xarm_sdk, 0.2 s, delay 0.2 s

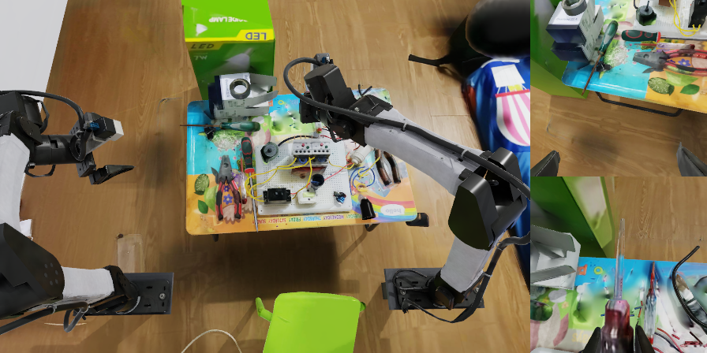R 448 -77 129, 67 16 -73, 15 -99 -8, 24. L 306 352 174, 32 -68 -66, -94 -30 -14, 91. Camera -10 52 854, 34 -2 -94, -2 -100 1
right.set_servo_cartesian([447.5, -77.2, 129.5, -173.6, -42.9, 4.2])
right.set_gripper_position(220)
left.set_servo_cartesian([306.1, 351.7, 174.4, -167.7, -47.4, -81.2])
left.set_gripper_position(841)

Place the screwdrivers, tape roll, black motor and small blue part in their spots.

right.set_servo_cartesian([411.8, -5.1, 146.9, -169.6, -43.4, 7.1])
right.set_gripper_position(98)
left.set_servo_cartesian([306.1, 351.6, 174.4, -167.8, -47.4, -81.1])
left.set_gripper_position(850)
